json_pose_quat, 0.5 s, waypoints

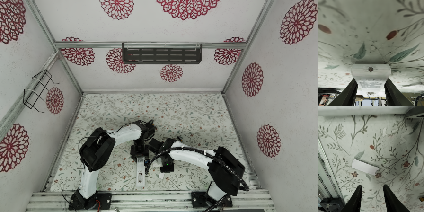R 152 -80 52, -3 -1 -100, 100 3 -3, 43. L 204 65 19, -35 0 -94, 4 -100 -1, 49. Camera -107 -26 915, 62 -2 -78, -2 -100 1
{"right": {"position": [0.152, -0.080, 0.052], "rotation": [0.007, -0.697, -0.717, 0.012], "gripper": 0.043}, "left": {"position": [0.204, 0.065, 0.019], "rotation": [0.002, -0.984, -0.022, 0.178], "gripper": 0.049}}

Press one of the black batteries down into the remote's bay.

{"right": {"position": [0.264, -0.114, 0.063], "rotation": [0.093, -0.834, -0.544, -0.027], "gripper": 0.039}, "left": {"position": [0.206, 0.065, 0.016], "rotation": [0.004, -0.986, -0.020, 0.168], "gripper": 0.035}}
